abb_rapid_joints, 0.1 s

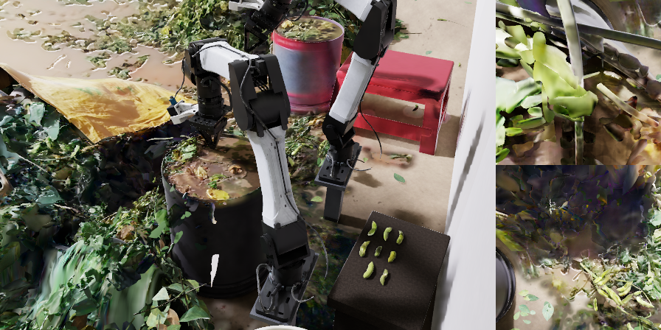R joints -12 76 96 -83 -5 -11, 273 -274 504, 47 0 -88, 0 -100 0, 94. L joints -40 113 102 -80 0 -37, 282 -10 334, -1 1 -100, -6 -100 -1, 3. Camera -196 923 1048, 30 -74 -60, -93 -38 0
T_ROB_R: MoveAbsJ [-12.1,75.9,96.4,-82.9,-5.4,-11.3], vmax, fine, tool0;
T_ROB_R: g_MoveTo 94.4;
T_ROB_L: MoveAbsJ [-40.4,112.5,101.9,-80.2,0.4,-37.3], vmax, fine, tool0;
T_ROB_L: g_MoveTo 2.8;

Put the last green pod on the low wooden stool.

T_ROB_R: g_MoveTo 94.6;
T_ROB_L: MoveAbsJ [-40.5,113.2,102.3,-80.2,0.4,-36.6], vmax, fine, tool0;
T_ROB_L: g_MoveTo 1.2;
